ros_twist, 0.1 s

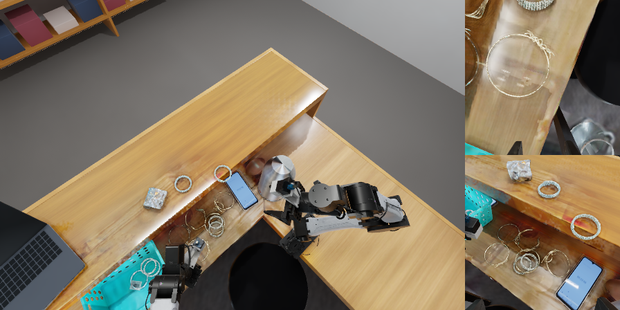R 146 -204 386, 72 47 -52, 54 -84 -1, 79. L 193 103 127, 8 -29 -95, -95 -33 3, 32. Camera 68 21 1092, 34 -30 -89, -67 -75 0

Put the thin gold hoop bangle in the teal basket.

right_twist: {linear: {x: 0.000, y: 0.000, z: 0.000}, angular: {x: 0.00, y: 0.00, z: 0.00}}
right_gripper: {position: 0.079}
left_twist: {linear: {x: -0.019, y: -0.053, z: -0.050}, angular: {x: 0.04, y: 0.05, z: -0.06}}
left_gripper: {position: 0.033}
